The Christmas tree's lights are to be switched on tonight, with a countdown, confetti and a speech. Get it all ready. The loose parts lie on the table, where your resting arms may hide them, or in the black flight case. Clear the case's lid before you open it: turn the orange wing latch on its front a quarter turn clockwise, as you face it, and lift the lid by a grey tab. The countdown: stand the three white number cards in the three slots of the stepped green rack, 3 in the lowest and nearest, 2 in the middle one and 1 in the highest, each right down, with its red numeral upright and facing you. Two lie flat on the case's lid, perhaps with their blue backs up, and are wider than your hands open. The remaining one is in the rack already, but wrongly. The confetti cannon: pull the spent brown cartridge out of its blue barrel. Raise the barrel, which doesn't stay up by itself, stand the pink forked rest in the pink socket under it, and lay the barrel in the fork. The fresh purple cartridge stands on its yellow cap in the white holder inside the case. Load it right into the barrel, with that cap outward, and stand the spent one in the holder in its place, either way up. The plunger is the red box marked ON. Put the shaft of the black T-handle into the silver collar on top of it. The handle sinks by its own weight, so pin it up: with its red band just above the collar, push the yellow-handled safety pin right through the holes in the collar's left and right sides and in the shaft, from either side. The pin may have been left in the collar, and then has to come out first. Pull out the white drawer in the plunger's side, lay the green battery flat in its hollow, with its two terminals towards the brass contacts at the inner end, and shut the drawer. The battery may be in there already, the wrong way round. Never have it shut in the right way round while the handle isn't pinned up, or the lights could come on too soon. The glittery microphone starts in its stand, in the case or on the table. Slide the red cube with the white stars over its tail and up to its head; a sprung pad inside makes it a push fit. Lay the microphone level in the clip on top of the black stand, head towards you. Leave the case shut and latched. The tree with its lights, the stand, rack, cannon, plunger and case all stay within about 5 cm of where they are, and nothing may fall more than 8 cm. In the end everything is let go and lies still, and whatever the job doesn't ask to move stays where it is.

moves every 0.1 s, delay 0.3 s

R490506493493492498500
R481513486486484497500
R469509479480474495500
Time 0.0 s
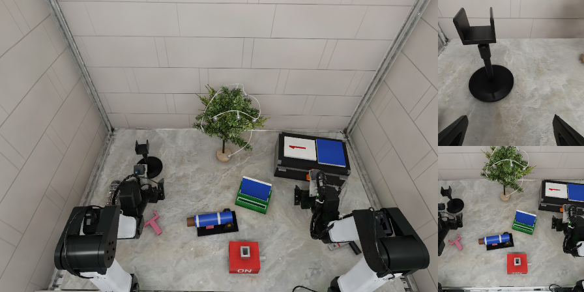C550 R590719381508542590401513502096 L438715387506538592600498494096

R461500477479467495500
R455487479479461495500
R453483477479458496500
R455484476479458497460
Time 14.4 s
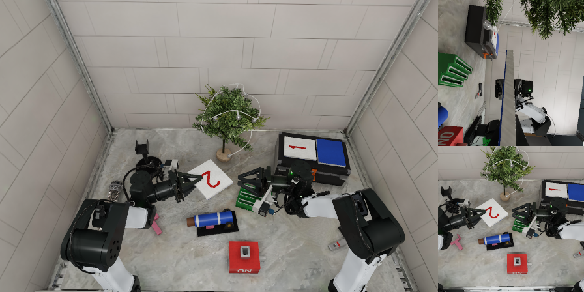C550 R518686366401503513502600493031 L490688369593501536497400508010

R501493500466509502505 L490498495501485500491
R501490500458512503500 L490502493500484500491
R502490500452514505500 L492504495500484500491
R500493499449514506500 L492504497500484500491
R499497498447515508500 L492502500501483500491
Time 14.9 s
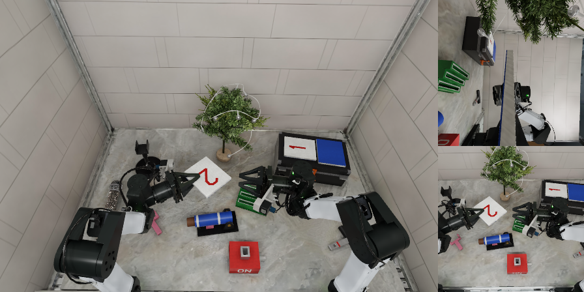C550 R520683365402504518499596473039 L488684368588498547496400504010

R499499499446515509500 L492501502502482500491
R499499499447516511500 L490499504503480500491
R499499501448516513500 L488497506504478500491
R499499501448516515500 L487490508507475498491
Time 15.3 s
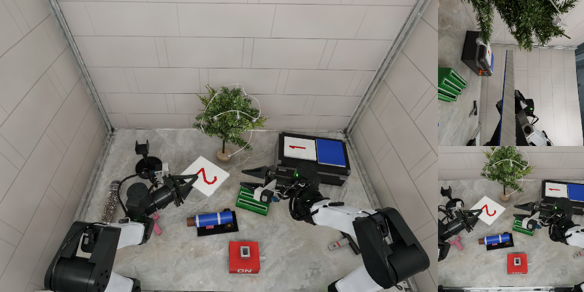C550 R520678362404505528485576437039 L486682367580496559494400501010

R498499502449516517500 L487485510509473497491
R498498503451516519500 L493481511511474495491
R497497503452516521500 L498477511512475494491
R497496504453516523500 L504481508510482494491
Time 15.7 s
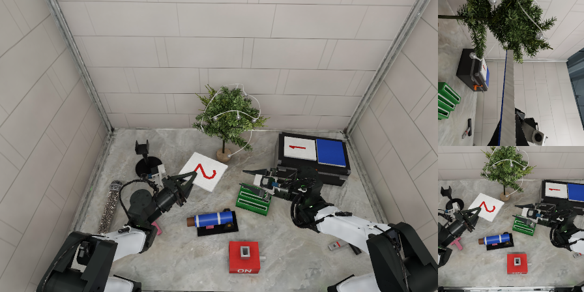C550 R520675361408505538467538414039 L486678369568491573492400495010

R497495505455516525500 L509488508507489496491
R497494506456515527500 L503491507505493498491
R497494506457515528500 L500494504504495499491
R497493507459514530500 L498497502503496500491
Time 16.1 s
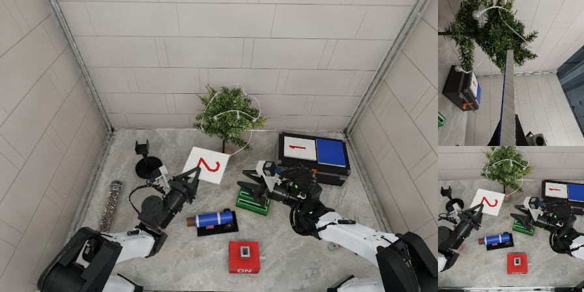C550 R518672360412504548452492413039 L489673371555482582488402486010

R497491506461514532500 L500499501503498500491
R497491507462513534500
R496489506464513536500
R495489507466512536500
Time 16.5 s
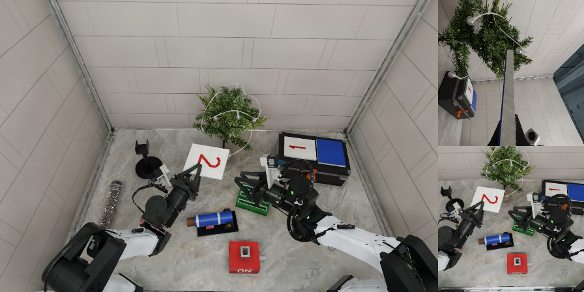C550 R516671360418503557450447431039 L489671372551479584487402484010

R494492508467511536500
R492497510471509531500
R489500511474507527500
R486500512482505520500
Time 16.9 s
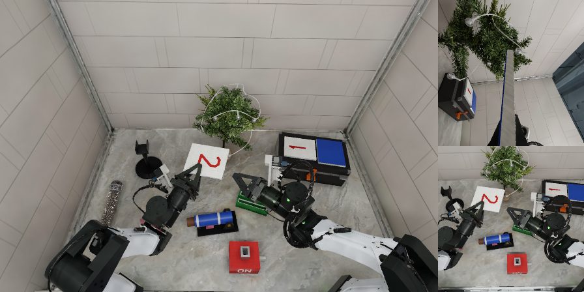C550 R514668360424497565468415458039 L489671372550478583488402482010

R483496513489504514500
R486490512495503510500
R490486508499502507500
R494487505501502506500
